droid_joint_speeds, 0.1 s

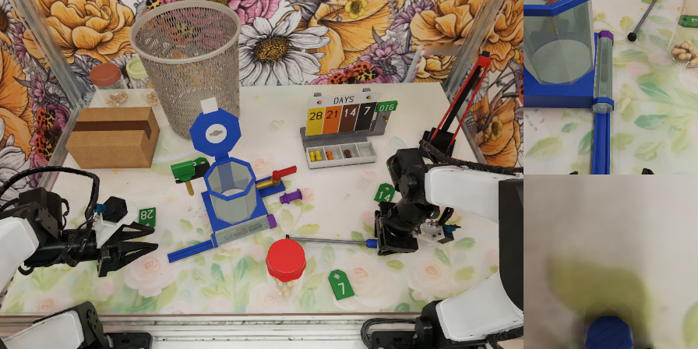R joints 5 86 39 -41 -8 99, 216 -263 15, 2 14 -99, -100 8 -1, 41. L joints 21 62 28 -56 62 90, 176 212 124, 32 -83 -46, -93 -36 0, 36. Camera -123 -23 721, 60 3 -80, 0 -100 -3

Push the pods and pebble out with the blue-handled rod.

[-0.01, -0.01, -0.01, 0.04, -0.01, -0.02, 0.94, 0.00, 0.00, 0.00, 0.00, 0.00, 0.00, 0.62]
